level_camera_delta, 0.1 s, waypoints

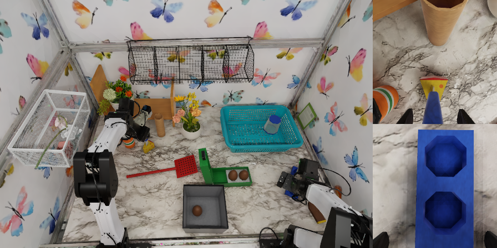R 453 865 381, 23 88 42, 86 2 -50, 91. L -205 756 585, 23 88 41, 88 -1 -47, 45. Camera 886, -1 76 65, 100 1 0

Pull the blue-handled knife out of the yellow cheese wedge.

R503505495499501498501 L500499505502499499499
